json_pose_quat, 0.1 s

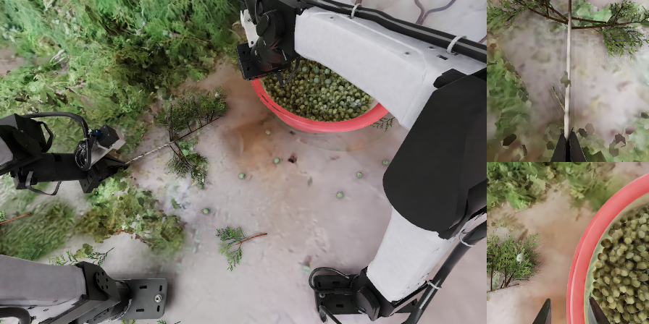R 471 -41 157, 52 16 -84, 31 -95 0, 30. L 286 286 32, 34 -55 -77, -84 -54 2, 3. Camera 50 -6 567, 41 -1 -91, -2 -100 0
{"right": {"position": [0.471, -0.041, 0.157], "rotation": [0.043, -0.948, -0.150, -0.279], "gripper": 0.030}, "left": {"position": [0.286, 0.286, 0.032], "rotation": [0.171, 0.825, -0.449, 0.297], "gripper": 0.003}}

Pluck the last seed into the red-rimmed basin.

{"right": {"position": [0.474, 0.002, 0.158], "rotation": [0.043, -0.943, -0.159, -0.291]}, "left": {"gripper": 0.000}}
